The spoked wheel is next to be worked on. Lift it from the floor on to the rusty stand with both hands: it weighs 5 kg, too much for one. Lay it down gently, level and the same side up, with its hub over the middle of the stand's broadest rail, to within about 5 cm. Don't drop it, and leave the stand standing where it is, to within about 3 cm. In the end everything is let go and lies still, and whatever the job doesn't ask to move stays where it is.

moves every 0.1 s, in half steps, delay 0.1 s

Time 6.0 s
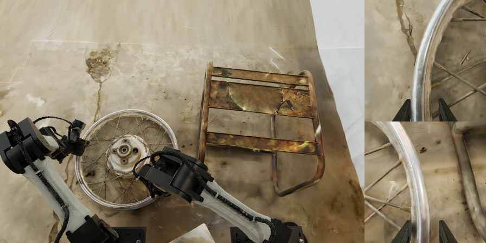C564 R491754315521581554595496469033 L386754348521582554594499466034

R492520512499498506500 L504516510
R494520511 L503514508
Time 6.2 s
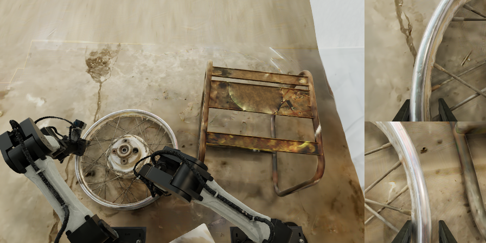C564 R491755316521581554595496469033 L387755349521582554594499466034

R493518507 L501512508
R493518507 L501514506
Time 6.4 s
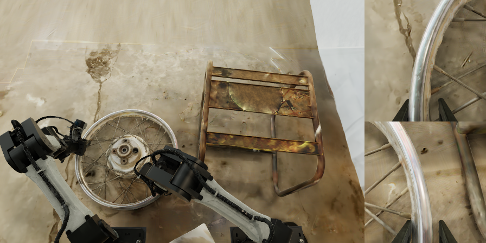C564 R491755317521581554595497469032 L387756350521582554594498465034

R493518507 L501512504
R493518507 L500510502
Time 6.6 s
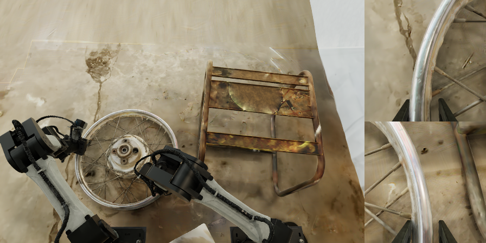C564 R491755317521581554595496469032 L387756350521581554594498465034

R493518507499498504467 L500508500496498503466
R493518505499498506467 L500508498496498503466
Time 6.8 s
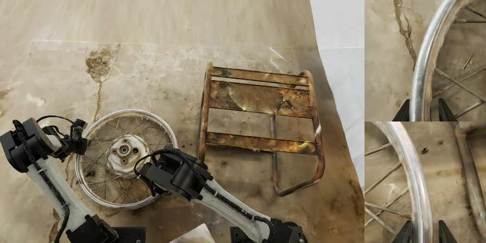C564 R490755317520581554595497469027 L387756350521581554594499466027

R503518504498500502478 L504508497496498501480
R500500500500500500478 L500500500500500500480
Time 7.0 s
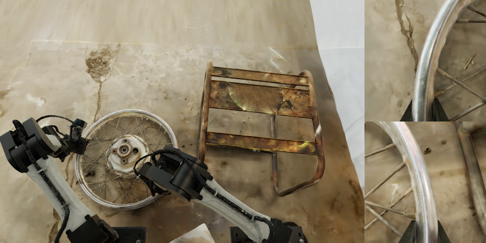C564 R490755317519582555595498469022 L386756351521582554594499466021

R500500500500500500478 L500500500500500500479
R502500500
R502498498
R504496497
R504494497
R505494495
R505492495
R505490495
R505490495
R504482499502500502490 L492488512504500501490
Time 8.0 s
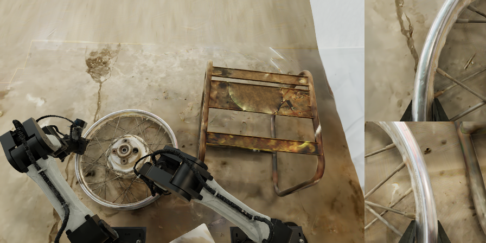C564 R490755317519582555595498469022 L386756351521582554594499466021

R501476504504500501490 L485480521509502503490
R499472508506500501490 L480472528511502504490
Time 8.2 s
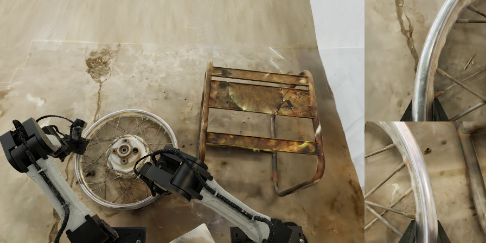C564 R490755317519581555595499469022 L386756351521582554594499466021

R500470510506500501490 L479468530513502504490
R500466510508502501490 L473464535515502506490
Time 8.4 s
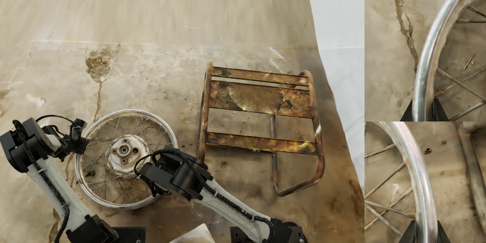C564 R490755317518581555595499469022 L386756350521582553594498466021

R498464512508502501490 L470460537515502508490
R498462514508502501490 L468456542517504507490
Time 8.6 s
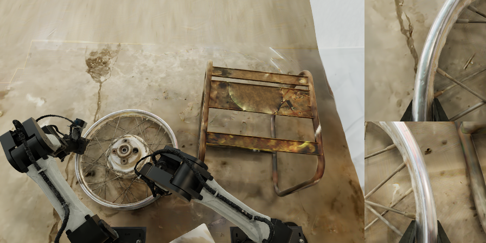C564 R490755317518581555595500469022 L387756350521582553594497466021

R498460514510502500490 L465452546520504509490
R499456516511502502490 L462450549522504511490
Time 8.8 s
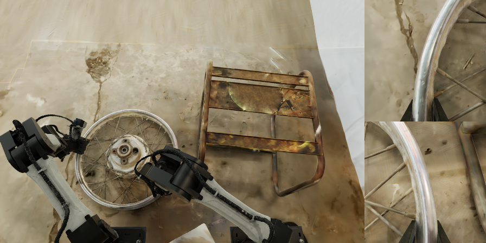C564 R490755317518581556595500469022 L387756350522582552594496467021

R499456516510502500490 L462448549524504512490
R499456516510502500490 L462448549524504512490
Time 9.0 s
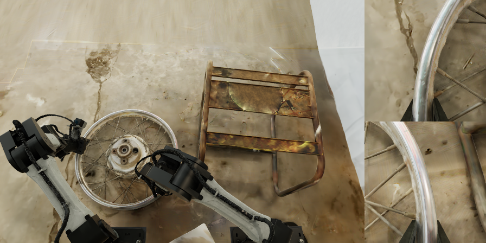C564 R490755317517581556595501469021 L387756350522582552594496467021

R499456516508502499490 L464448551524504512490
R499456516508502499490 L464448551524504512490
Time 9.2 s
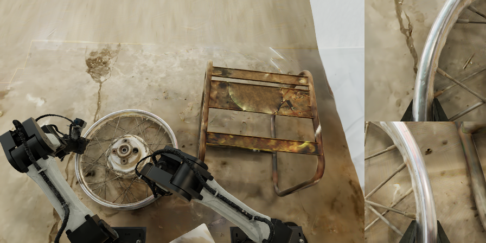C564 R490755317517581556595502469021 L387756350522582552594495467021

R499456516508502499490 L464448551524504512490
R499454516508502499490 L462446549524504512490
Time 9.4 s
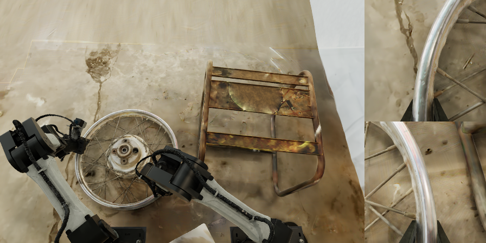C564 R490755317517581556595502469021 L387756350522582552594495467021

R499454516508502497490 L466448550524504512490
R497454517510502496490 L468448550522506512490
